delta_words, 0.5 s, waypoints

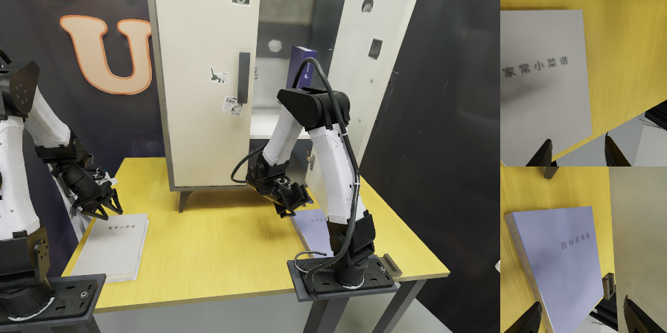R 212 546 659, 72 62 32, 66 -75 -2, 71. L -377 543 577, 45 89 8, 89 -46 8, 44. Camera 683, 4 52 85, 100 -7 0

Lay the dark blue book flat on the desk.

R left 29 up 40 near 1 tipaway 4 ccw 5 tipleft 15 close 1 L right 58 down 18 away 11 tipnear 6 ccw 3 tipleft 22 close 29
